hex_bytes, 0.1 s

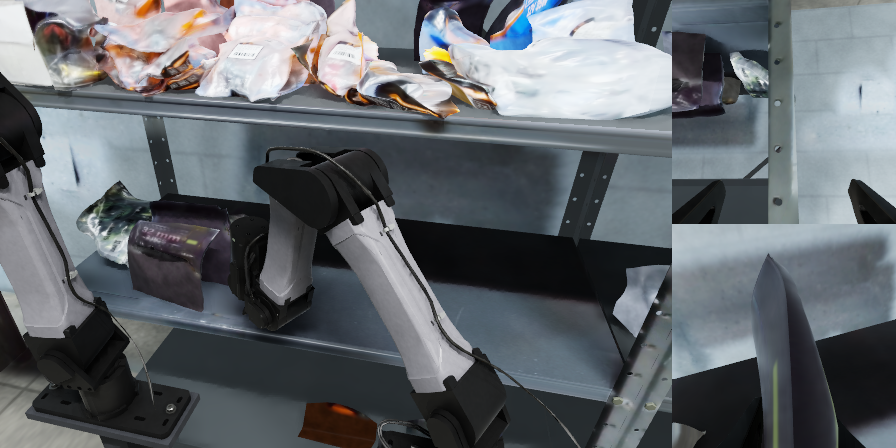R -60 430 720, 43 -2 90, 89 16 -42, 36. L -547 301 575, 18 58 80, -97 -2 24, 92. Camera 531, 0 51 86, 100 0 0

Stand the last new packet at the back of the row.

7ED7C787587F80480EFFF800800800800800800000
